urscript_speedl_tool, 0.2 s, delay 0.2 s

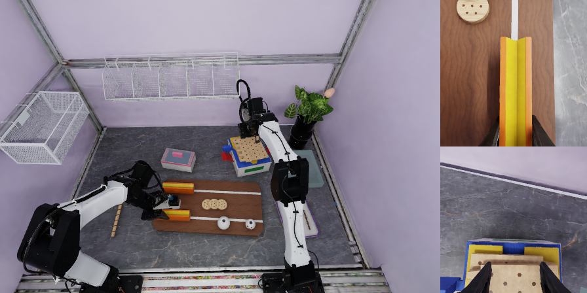R 117 753 710, -15 81 56, 97 0 26, 52. L -210 831 352, 50 86 -3, -5 0 -100, 28. Camera 881, -1 77 64, 100 1 0

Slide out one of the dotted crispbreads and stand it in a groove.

speedl(in_tool([-0.006, -0.004, 0.008, -0.02, -0.01, -0.01]), a=5) # right
rq_move(112) # right
speedl(in_tool([0.000, 0.000, 0.000, 0.00, 0.00, 0.00]), a=5) # left
rq_move(255) # left
